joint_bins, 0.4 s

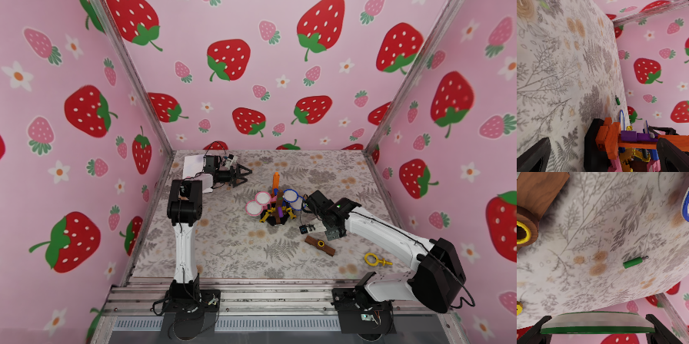R joints 38 78 57 -60 29 -67, 247 -220 120, 39 -31 -87, 91 26 32, 79. L joints -3 135 92 0 70 -33, 509 118 84, 19 -95 -24, -21 -28 94, 96. Camera -118 62 886, 63 0 -78, -1 -100 -1

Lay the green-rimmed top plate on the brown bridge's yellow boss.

159 133 118 124 126 108 181 128 128 128 128 128 128 255
